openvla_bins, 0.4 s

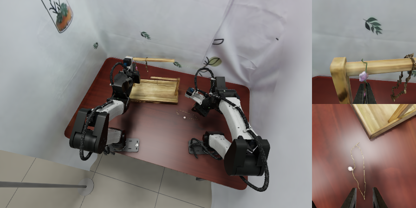R 203 20 854, -40 19 90, 55 -73 40, 23. L -114 -201 849, 20 -85 49, 98 17 -11, 3. Camera 862, -1 -46 -89

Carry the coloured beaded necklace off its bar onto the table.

105 107 106 118 132 159 65 124 141 113 128 142 152 0
